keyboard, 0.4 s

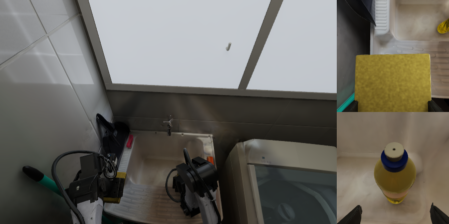R 90 920 396, 2 60 80, 100 1 -3, 78. L -217 679 261, 2 91 41, 100 0 -6, 71. Camera 1119, 0 71 70, 100 -1 0

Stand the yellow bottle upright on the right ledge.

L> x6
